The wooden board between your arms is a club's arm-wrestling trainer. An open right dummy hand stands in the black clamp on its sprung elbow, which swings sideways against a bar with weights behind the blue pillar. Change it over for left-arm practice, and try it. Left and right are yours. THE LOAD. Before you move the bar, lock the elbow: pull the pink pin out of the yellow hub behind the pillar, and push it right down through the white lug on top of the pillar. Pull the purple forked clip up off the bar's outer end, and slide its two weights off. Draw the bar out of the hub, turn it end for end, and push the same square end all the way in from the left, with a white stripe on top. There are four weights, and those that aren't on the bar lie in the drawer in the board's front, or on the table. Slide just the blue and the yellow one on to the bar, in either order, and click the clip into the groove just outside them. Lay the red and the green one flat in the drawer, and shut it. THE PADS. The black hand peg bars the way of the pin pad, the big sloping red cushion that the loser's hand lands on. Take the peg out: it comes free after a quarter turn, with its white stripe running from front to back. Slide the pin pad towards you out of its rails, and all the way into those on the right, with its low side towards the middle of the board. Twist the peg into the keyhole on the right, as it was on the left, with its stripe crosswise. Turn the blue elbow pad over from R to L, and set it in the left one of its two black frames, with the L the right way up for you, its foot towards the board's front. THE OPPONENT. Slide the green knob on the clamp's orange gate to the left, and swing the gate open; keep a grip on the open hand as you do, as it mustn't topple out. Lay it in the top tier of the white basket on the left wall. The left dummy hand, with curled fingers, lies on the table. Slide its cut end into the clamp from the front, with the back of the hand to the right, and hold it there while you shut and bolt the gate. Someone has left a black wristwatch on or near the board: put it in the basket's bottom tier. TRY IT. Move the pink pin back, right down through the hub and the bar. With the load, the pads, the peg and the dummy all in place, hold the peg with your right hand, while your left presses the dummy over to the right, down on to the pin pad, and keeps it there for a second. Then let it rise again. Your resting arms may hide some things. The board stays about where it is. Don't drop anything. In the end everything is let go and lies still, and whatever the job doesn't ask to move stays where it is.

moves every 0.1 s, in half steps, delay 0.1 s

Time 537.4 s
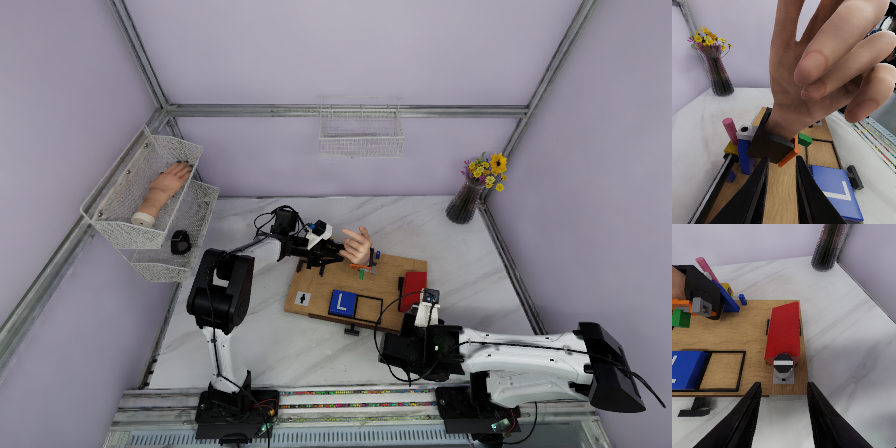C550 R559685330515559579598500481044 L509679371598516491492494401028

L501440486512506490500
L503446487512506490500
L501466492508504494500
L502488496
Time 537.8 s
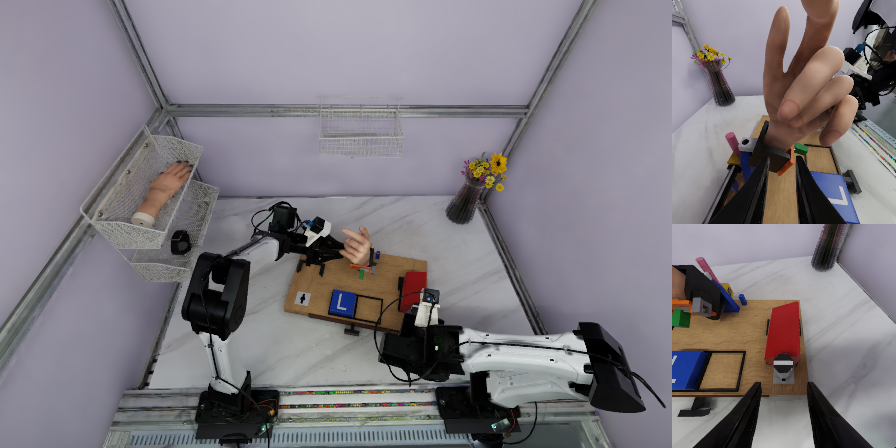C550 R559685330515559579598500481044 L509672370599513490490499400028

hold
L501504502
L500504503
L500504503
L500504503
L500504503
L500504503
L500504503
L500504503
L500504503
R503510513500500500492 L506504501
R503516523503500500492 L511504501
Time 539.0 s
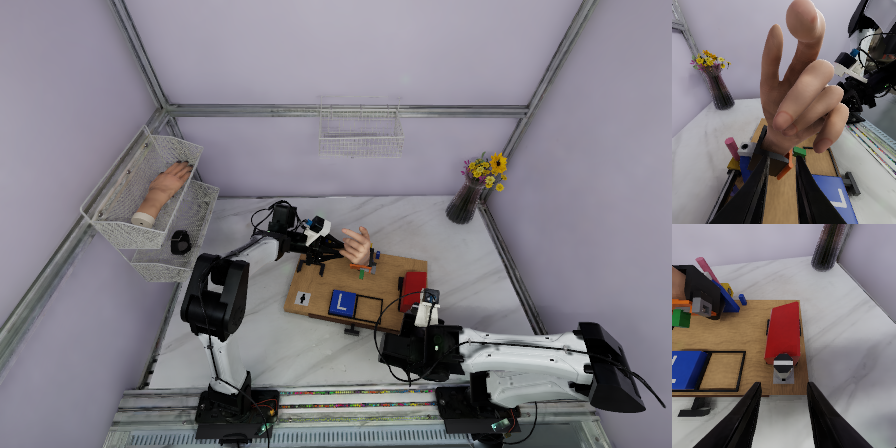C550 R559685330515559579598501481043 L510670369599512489489500401028

R504522527 L516504500
R505522525 L516506500
R501514520 L508508501
R498512517 L510510502
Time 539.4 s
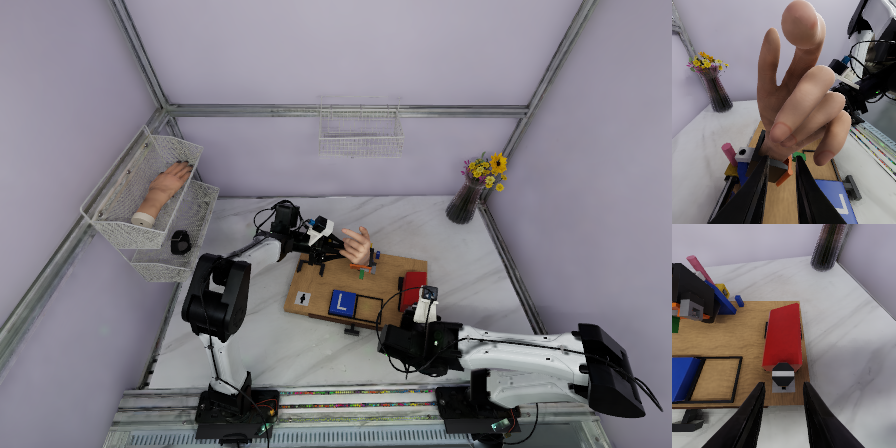C550 R559688333516558580598500479037 L512670369599511488488501401028

R501514514 L510510502
R503516513 L514510501498498501500
R503516513 L514508501
R500516513 L513510503
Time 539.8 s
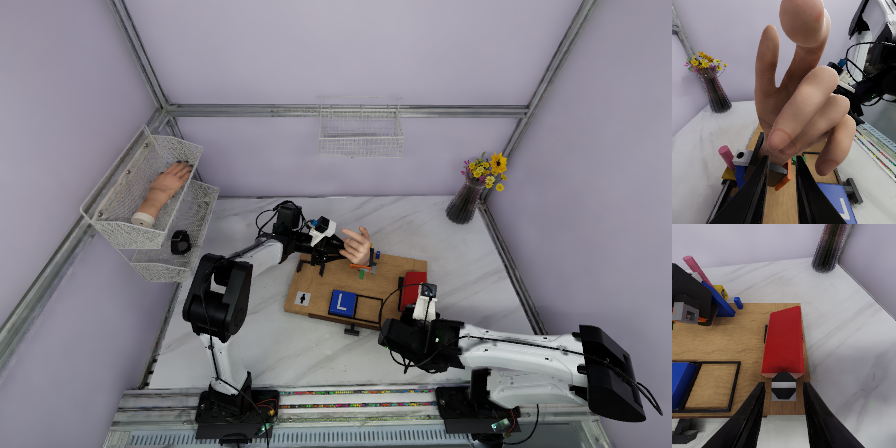C550 R560689336517557580598500480037 L513670368599511487487500401028

R499514508 L508512504
R498512501 L504514505
R499510498 L501514504
R500510497 L501514504
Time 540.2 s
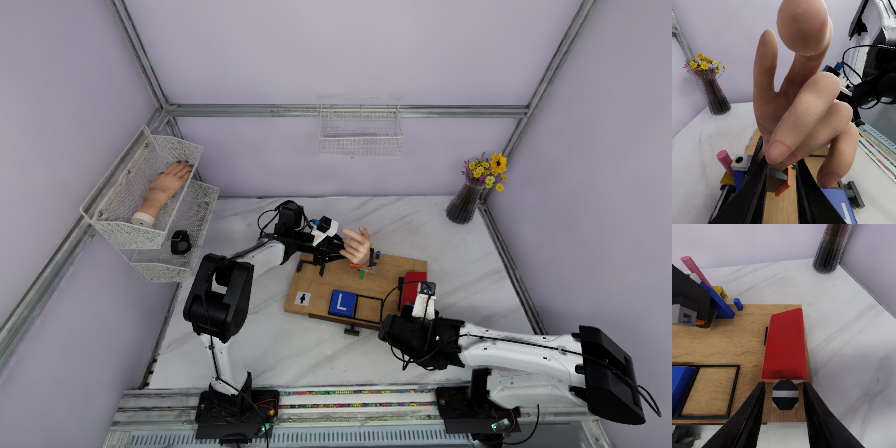C550 R560690338516557581598500480037 L515669368599511487487501401028

R502510496 L501516504
R503510497 L501514504
R503508497 L501512504
R502504499 L500508503
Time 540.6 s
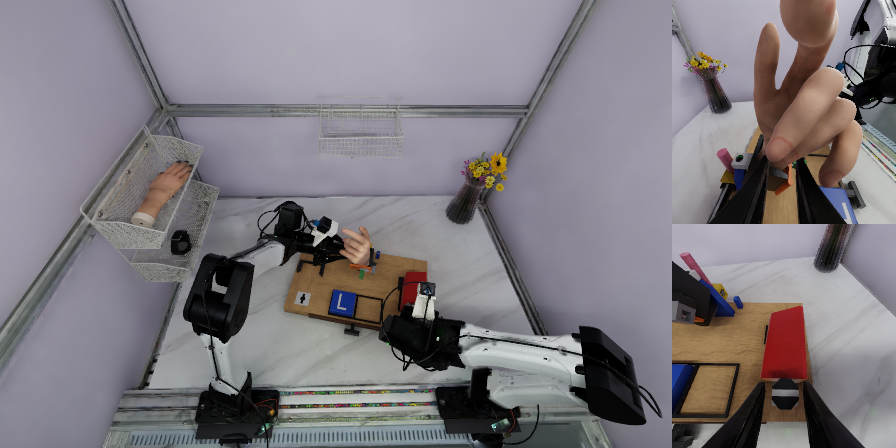C550 R560691338515558580598500481037 L515670369599511488488500401028

L501506502
L500506500
L500504500
hold
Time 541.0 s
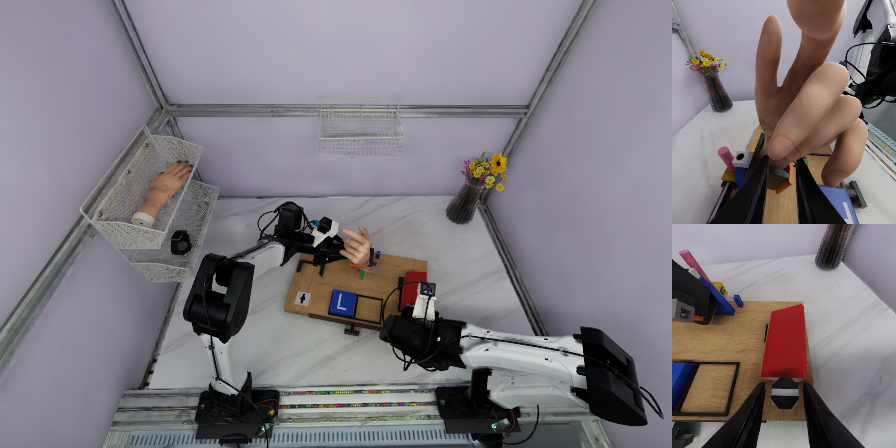C550 R560691337515558580598501481037 L515671369599512489489500401028

hold
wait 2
R500500500500500500495
R500500500500500500495
R500500500500500500490
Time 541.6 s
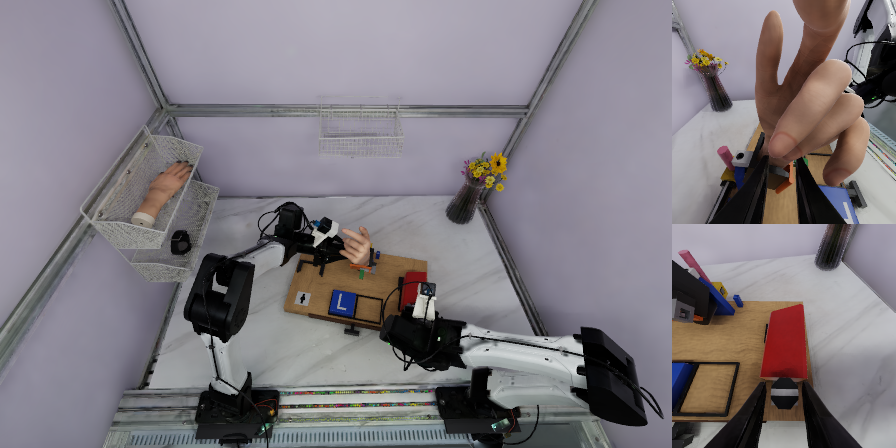C550 R560691337515558580598501481035 L515671369599512489489500401028

R500500500500500500490
R500500500500500500490
R500500500500500500490
R500500500500500500495
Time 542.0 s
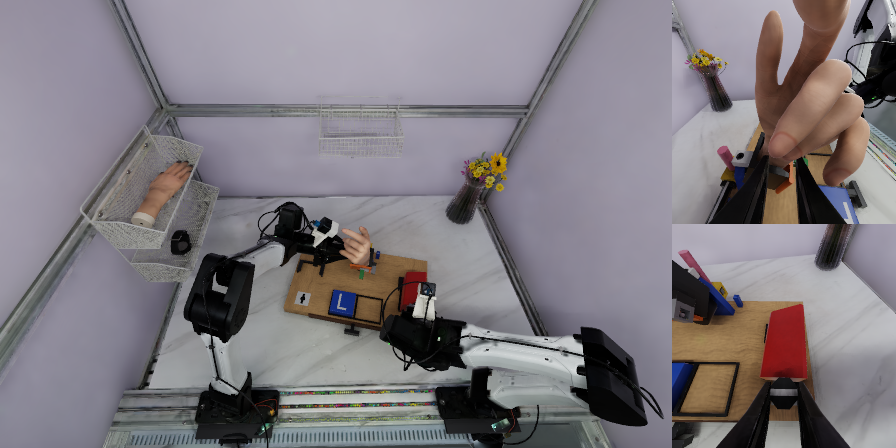C550 R560691337515558580598501481024 L515671369599512489489500401028

R500500500500500500495
R500500500500500500495
R500500500500500500505
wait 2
L509500498
L516500497
L530498496502500509500
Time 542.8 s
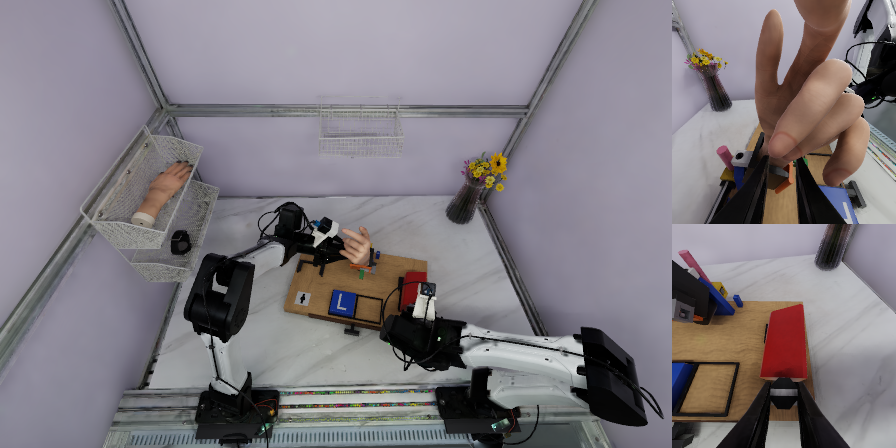C550 R560691337515558580598501481024 L515671369599512489489500401028

L540496496503498516500
L547494498505496522500
L552494497506494526500
L552500494508492529500
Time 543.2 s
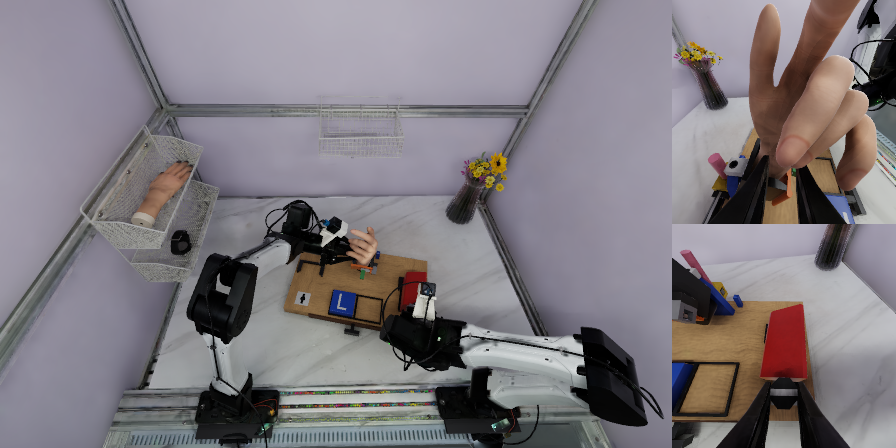C550 R560691337515558580598501481024 L520670368598517488488497401028

L555502494511492532500
L556504493511492535500
L553508493511492535500
L552512494511492535500
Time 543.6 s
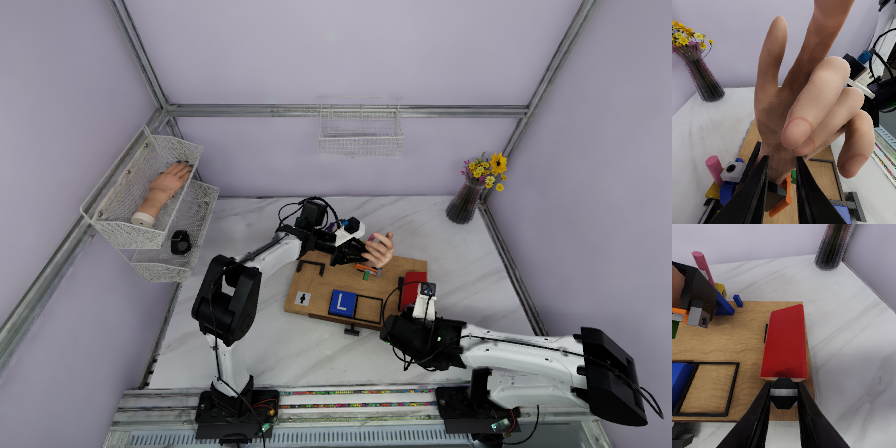C550 R560691337515558580598501481024 L528671366594532490490497401028

L552514494509494534500
L552520494508494532500
L552522494508496532500
L550526495508496532500
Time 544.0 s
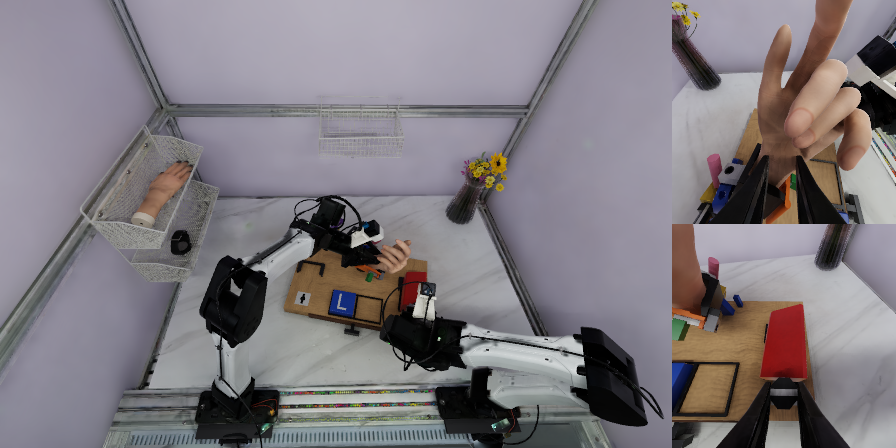C550 R560691337515558580598501481024 L534672365589545493493498400028

L547530495506496533500
L546532496506494533500
L542534497506494533500
L539536497505494532500
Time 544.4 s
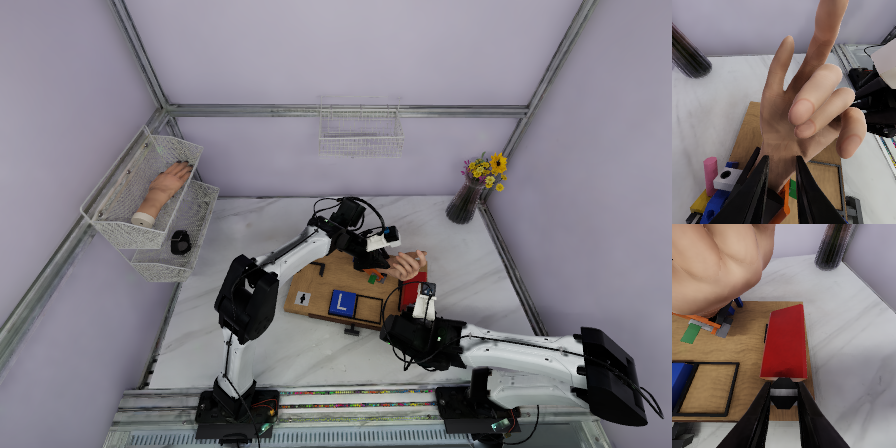C550 R560691337515558580598501481024 L541676364580559495495498400028

L534538498504494530500
L523528500504494520500
L518526500502494519500
L516524500502494519500
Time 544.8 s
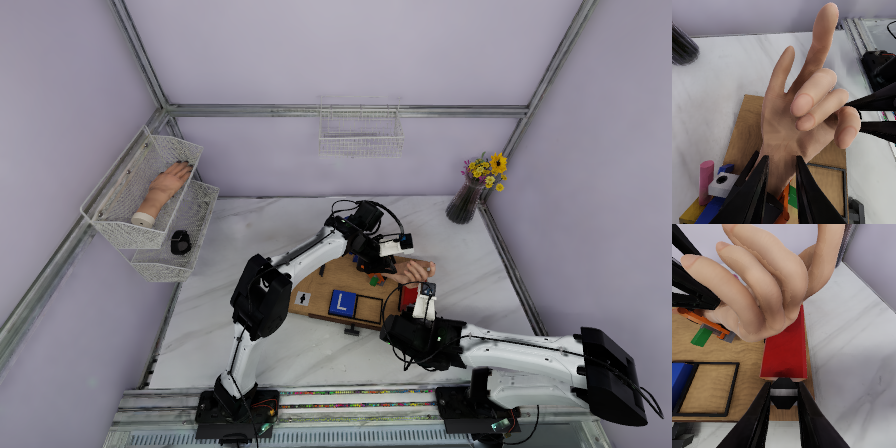C550 R560691337515558580598501481024 L546682363570571497496500400028

L513518503501494514500
L513520503501496514500
L510518502503496513500
L510518502501496514500
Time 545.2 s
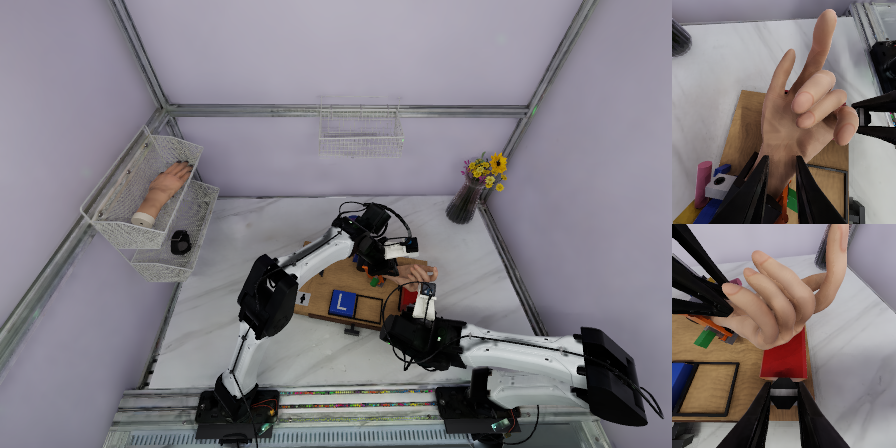C550 R560691337515558580598501481024 L548685362565576498497500400028

L510518502503494513500
L510520502500494513500
L511520504500494513500
L511520504500496510500
